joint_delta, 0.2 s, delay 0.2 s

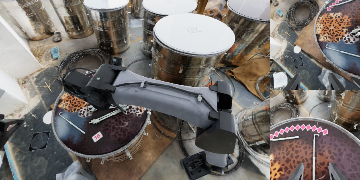R joints 53 117 116 -72 45 77, 356 57 522, 68 -26 -69, -46 -88 -12, 47. L joints 45 81 97 -81 35 72, 272 368 612, 64 -16 -75, -49 -84 -23, 51. Camera 56 61 922, 54 -14 -83, -30 -95 -3

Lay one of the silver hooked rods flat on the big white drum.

R503579534485499509499 L500500507498500501499
